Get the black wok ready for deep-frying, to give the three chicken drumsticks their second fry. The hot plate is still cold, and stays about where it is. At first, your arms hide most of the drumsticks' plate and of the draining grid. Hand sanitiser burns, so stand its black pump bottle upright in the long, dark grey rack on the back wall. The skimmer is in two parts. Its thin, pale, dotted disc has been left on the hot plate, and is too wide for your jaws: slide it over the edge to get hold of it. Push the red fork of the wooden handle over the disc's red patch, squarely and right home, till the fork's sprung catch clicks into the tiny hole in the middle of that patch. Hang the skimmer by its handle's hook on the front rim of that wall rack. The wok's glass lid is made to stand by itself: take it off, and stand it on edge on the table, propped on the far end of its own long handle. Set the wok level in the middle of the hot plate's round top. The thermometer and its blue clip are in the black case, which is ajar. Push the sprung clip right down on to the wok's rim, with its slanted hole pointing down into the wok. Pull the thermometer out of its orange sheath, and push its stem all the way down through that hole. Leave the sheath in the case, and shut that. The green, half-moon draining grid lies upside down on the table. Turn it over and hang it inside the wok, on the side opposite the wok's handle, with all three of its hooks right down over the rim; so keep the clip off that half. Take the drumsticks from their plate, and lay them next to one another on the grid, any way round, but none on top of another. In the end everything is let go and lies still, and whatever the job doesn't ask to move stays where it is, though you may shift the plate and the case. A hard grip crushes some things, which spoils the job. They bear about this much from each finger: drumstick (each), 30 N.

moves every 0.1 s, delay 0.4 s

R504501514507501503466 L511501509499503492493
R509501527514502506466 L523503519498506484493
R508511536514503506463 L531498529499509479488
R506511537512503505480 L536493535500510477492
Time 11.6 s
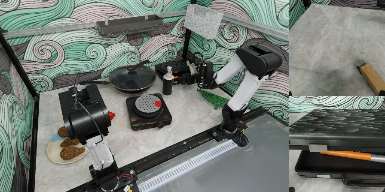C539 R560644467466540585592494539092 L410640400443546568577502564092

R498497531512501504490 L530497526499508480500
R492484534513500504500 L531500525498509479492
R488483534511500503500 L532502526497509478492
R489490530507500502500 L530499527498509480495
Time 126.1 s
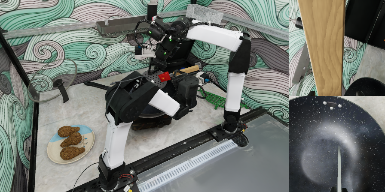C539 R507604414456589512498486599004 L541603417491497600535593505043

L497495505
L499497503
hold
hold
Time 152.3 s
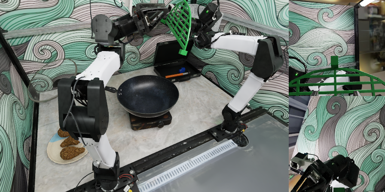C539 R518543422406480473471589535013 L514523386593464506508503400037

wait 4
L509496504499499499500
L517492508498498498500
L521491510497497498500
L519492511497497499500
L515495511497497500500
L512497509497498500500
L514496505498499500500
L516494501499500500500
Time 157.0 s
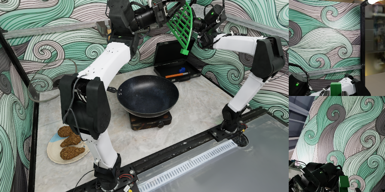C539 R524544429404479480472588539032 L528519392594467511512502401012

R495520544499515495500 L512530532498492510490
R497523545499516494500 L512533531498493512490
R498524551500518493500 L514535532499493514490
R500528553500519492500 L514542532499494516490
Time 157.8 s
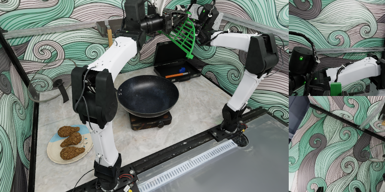C539 R520550451402483510490589545032 L537535411595487527527497404012

R507534543501516487500 L510547514500501519490
R509537542501515486500 L509549510500502519490
R511540542500515485500 L508550507499504519490
R510538538500513485500 L507546504499504518490
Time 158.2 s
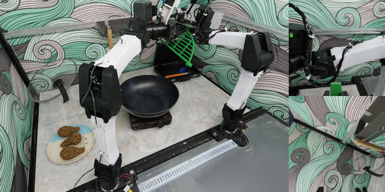C539 R520557465404492528505589545032 L541549419595505532532499405012

R512540536500513484500 L506546502499506518490
R513541534500512483500 L504548498499507519490
R513538530500511484500 L503543497500508517490
R515541530499510483500 L502544494499509517490
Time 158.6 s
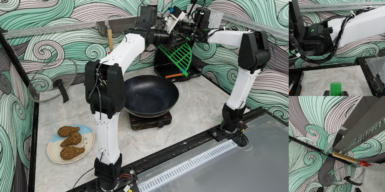C539 R522566476410503543523587544032 L544563422592523532532502405012

R517543530499510481500 L502544491498511517490
R516539526499508483500 L502539491498510515490
R518543525499508481505 L500540487498512515490
R520545524498507480505 L498542484497513516490
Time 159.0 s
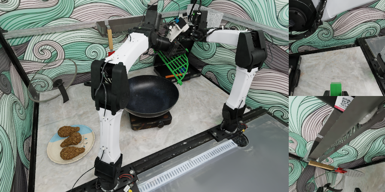C539 R526576486418516555543581540032 L545577422587542527527506404012

R517540521498506482500 L498535486497512513490
R520542520497506481500 L498536483496514513490
R522545518497506480500 L497537479495515514490
R519539515497504482500 L497532481495514512490
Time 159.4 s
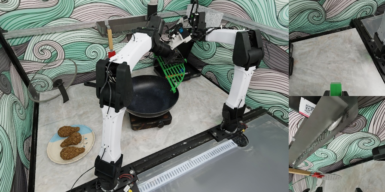C539 R530584493426528561557574535035 L545586419582554520519507402012

R522542514496504480500 L497531481496515511490
R524544514496503479500 L497529482497515510490
R521539511496502482500 L498524485497513508490
R523541509495501481500 L499532485495511506490
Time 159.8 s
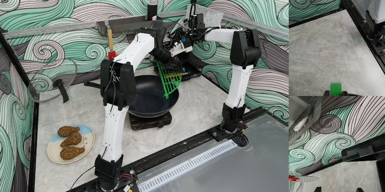C539 R536594498437541566572563530036 L544596414574566510507507400012

R525542507494501480500 L499540484493510505490
R522538506494500482500 L499541485492508505490
R526541504493500480500 L500528489494506502490
R529544502492499478500 L503512495497504499490
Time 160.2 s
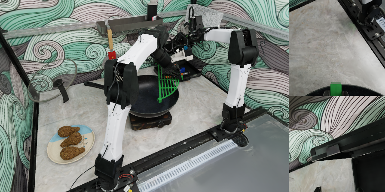C539 R543605502450554567584548524036 L543603409567575501494506400012

R523538501493499482500 L504507497498503498490
R526539499491498481500 L504506497498502498490
R527540498490497480500 L504506497497502498490
R523534498492497483500 L503506496497502498490
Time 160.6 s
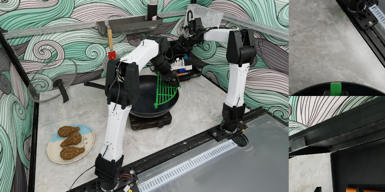C539 R549612504460564566591534522036 L542612406562578494490500401012

R523535496491497483500 L503503496497502498490
R522533494491497485500 L503503497497502498490
R520532494491497486500 L503502497498502498490
R519529495491497488500 L503502498
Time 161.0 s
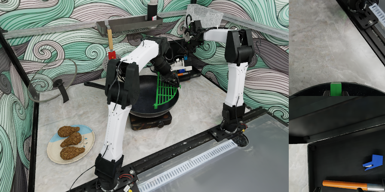C539 R558621504474575561596516521036 L542613406562578494489501401012

R516526496492498490500 L502502499
R513522497493498492500 L501502499
R511521497494498493500
R509520497494498494500
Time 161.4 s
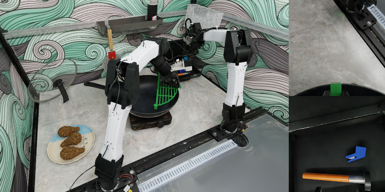C539 R563626502483580557597505522036 L542613406563577492487500401012

R509520498494498495500
R509520498494499495500
R509519498494499496500
R506517498494499497500
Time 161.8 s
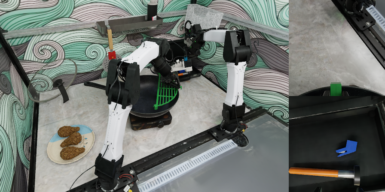C539 R567630502489583554597498523036 L543614406563577491487499401012

R503515498495499499500
R502514499496499500500
R501514498496499500500
R501514498496500500500
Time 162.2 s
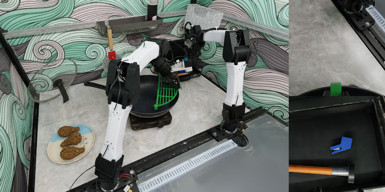C539 R569632501492585552597494524036 L543614405563577490487498401012

R501514498496500500500
R501513498496500500500
R501510498497500500500
R500506498
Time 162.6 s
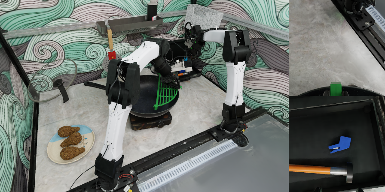C539 R570632501493585552597493524036 L543614405563577490487498401012

R499502499
R499501499
hold
hold
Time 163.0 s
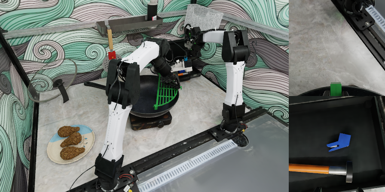C539 R571635501494587550597493524036 L543614405563577490487498401012

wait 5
L500504502501499500490
L501509503502499499490
L501514502
L500515500
L500508501503499499490
L501502502504499498490
L500498502504499498490
L500500501504499498490
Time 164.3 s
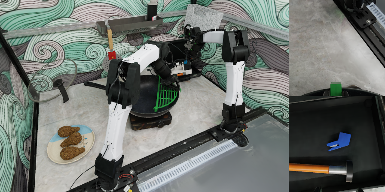C539 R571635501494587549597493524036 L543619406563577489487497401012

L500502500503499499490
L499504500
L499503500
L499503500
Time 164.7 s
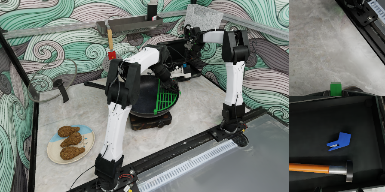C539 R571635501494587549597493524036 L543622405563577489487497401012

L499502500
hold
hold
hold
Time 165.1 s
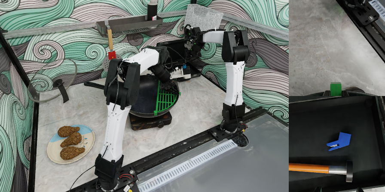C539 R571635501494587549597493524036 L543623405563577490487498401012

hold
hold
hold
hold
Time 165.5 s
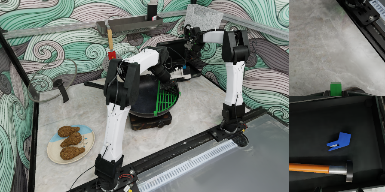C539 R571635501494587549597493524036 L543623405564577491487499401012

hold
L499501500499500501519
L499501500499500501519
L499501500499500501516
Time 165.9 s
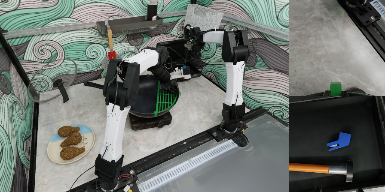C539 R571635501494587549597493524036 L543623405564576492488499401012

hold
hold
hold
L484484500498500501500
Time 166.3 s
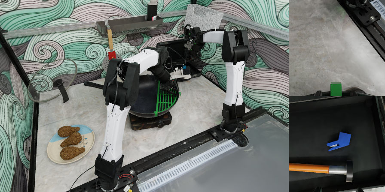C539 R571635501494587549597493524036 L542623405564577492488500401030

L468468501497500501500
L462470506495493503500
L459483509491485506500
L462498506486480508500
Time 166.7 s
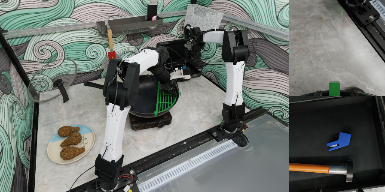C539 R571635501494587549597493524036 L542622404563577491488498401030

L465499506485477509500
L464496509487474509506
L461495512488472508506
L458495512488471508505
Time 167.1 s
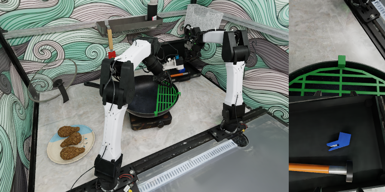C539 R571635501494587549597493524036 L531614409561579495499495400030

L458492511489471508500
L459490510490471508500
L460492508489471507500
L459494506489471507500
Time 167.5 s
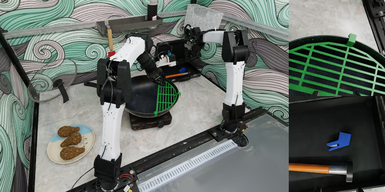C539 R571635501494587549597493524036 L522613412556583499520485403036

L459496505489471506500
L459497505490472506505
L460497504491472506505
L460497503492472506505
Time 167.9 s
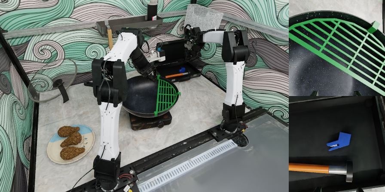C539 R571635501494587549597493524036 L510610417549587506547480414037

L460498503492471506500
L459497501493471505500
L459495501494471505500
L459495500495471505500
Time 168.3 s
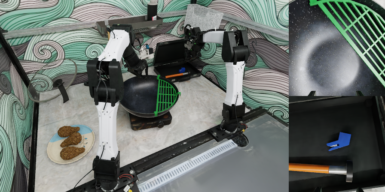C539 R571635501494587549597493524036 L497609419541591511571476434043

L459494498495471505500
L460493496496471505505
L459494495496471505505
L459496493496471506505
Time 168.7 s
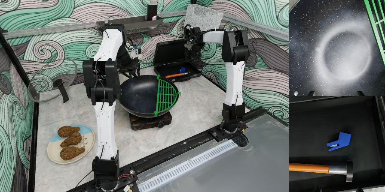C539 R571635501494587549597493524036 L486611421534593513586475455044

L459500492496470506500
L459503490496470505500
L459504491496470505500
L458504493498470506500
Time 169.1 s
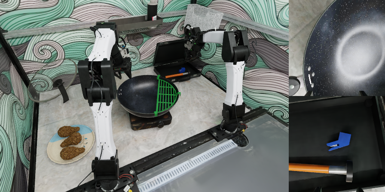C539 R571635501494587549597493524036 L474610421526595516595477480049

L459504493499470506500
L459506491499470506505
L459505491500470506505
L459506490500470507505
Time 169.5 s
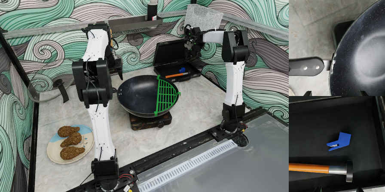C539 R571635501494587549597493524036 L461612418516597516598482512050

L459507489500470507500
L460508488501470507500
L460509487501470507500
L461510485501470507500
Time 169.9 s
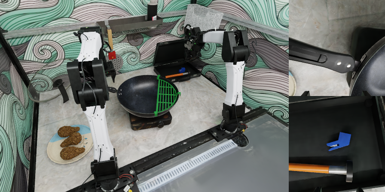C539 R571635501494587549597493524036 L449615414508599515591487539056

L461510485502470507500
L461511484502470508505
L461511483502470508505
L462512482502470508505
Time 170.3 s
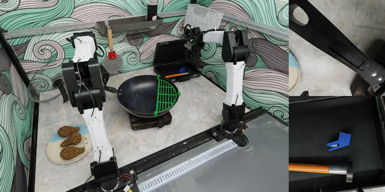C539 R571635501494587549597493524036 L438620409500599514577492563057

L462513481502469509500
L463514479502469509500
L464514478502470509500
L464514477502470510500
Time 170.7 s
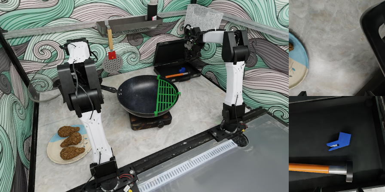C539 R571635501494587549597493524036 L428624403492599511557496582063

L465514476502470510500
L466514475503470510505
L466515474503470511505
L468514474503471511505
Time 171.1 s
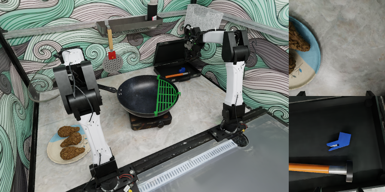C539 R571635501494587549597493524036 L419630395485599506533499595064

L471511477502474511500
L475508480502478510500
L482504486502484508500
L485503486501488507500
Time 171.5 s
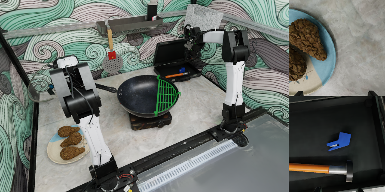C539 R571635501494587549597493524036 L412636388479598502509500600069

L488502486500490506500
L488503484499491505500
L489504484499491504500
L490504484499492504500
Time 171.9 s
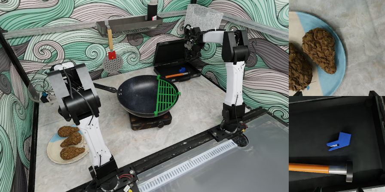C539 R571635501494587549597493524036 L407639383474596499490499600070

L491503484498492504500
L491503485498493505500
L492502486498493505500
L493501487498495504500
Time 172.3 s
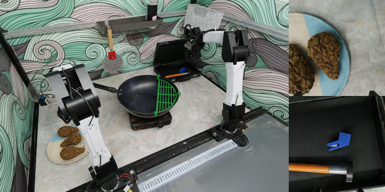C539 R571635501494587549597493524036 L405641380473596497484498599070

L493499489499496504500
L493498491499497504500
L494498491499497504500
L494498491499497503500
